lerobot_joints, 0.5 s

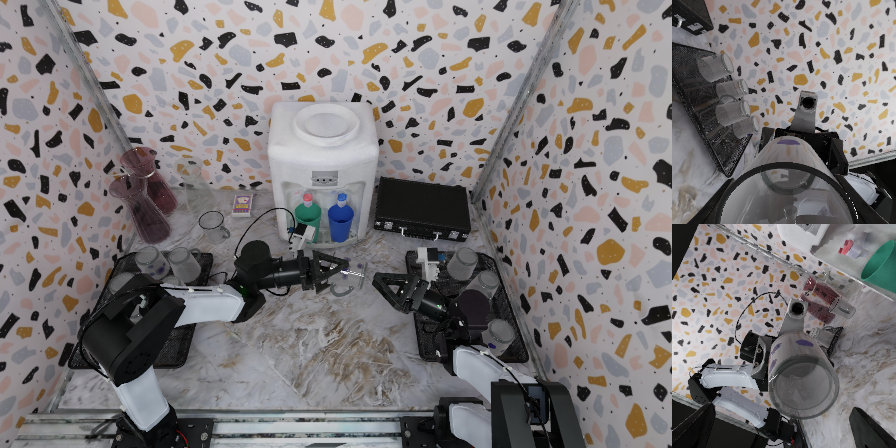R joints 1 67 13 66 -63 77, 256 -156 235, 45 89 9, 41 -11 -91, 98. L joints -37 103 48 57 45 -78, 291 -71 221, 14 -99 4, -24 0 97, 72. Camera -127 -31 872, 65 -3 -76, -1 -100 4
{"right_j1.pos": 1.1, "right_j2.pos": 67.0, "right_j3.pos": 13.0, "right_j4.pos": 66.3, "right_j5.pos": -62.9, "right_j6.pos": 77.1, "right_grip.pos": 99, "left_j1.pos": -37.0, "left_j2.pos": 103.4, "left_j3.pos": 48.2, "left_j4.pos": 57.4, "left_j5.pos": 45.2, "left_j6.pos": -78.3, "left_grip.pos": 73}

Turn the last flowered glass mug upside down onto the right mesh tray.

{"right_j1.pos": 1.8, "right_j2.pos": 66.2, "right_j3.pos": 13.9, "right_j4.pos": 67.5, "right_j5.pos": -61.1, "right_j6.pos": 76.0, "right_grip.pos": 100, "left_j1.pos": -37.1, "left_j2.pos": 101.5, "left_j3.pos": 48.2, "left_j4.pos": 61.3, "left_j5.pos": 44.3, "left_j6.pos": -79.8, "left_grip.pos": 54}
